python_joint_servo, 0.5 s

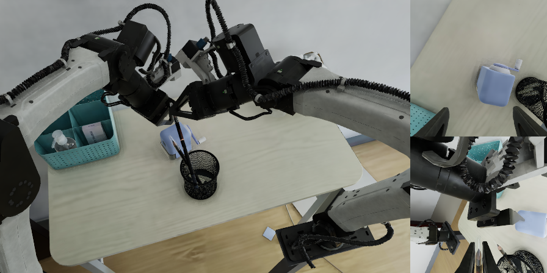R joints 33 76 59 -23 -31 28, 266 -32 233, 27 79 -55, 46 -61 -64, 9. L joints -38 116 101 -59 11 13, 342 4 136, 11 -33 -94, -80 -59 12, 73. Camera -122 2 740, 52 -13 -84, -23 -97 0
right.servo_j([0.581, 1.325, 1.034, -0.404, -0.534, 0.483])
right.gripper.move(0.009)
left.servo_j([-0.659, 2.017, 1.771, -1.024, 0.195, 0.227])
left.gripper.move(0.073)

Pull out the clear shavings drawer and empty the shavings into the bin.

right.servo_j([0.355, 1.243, 0.906, -0.274, -1.047, -0.100])
right.gripper.move(0.002)
left.servo_j([-0.785, 2.314, 2.192, -1.326, 0.059, 0.410])
left.gripper.move(0.076)
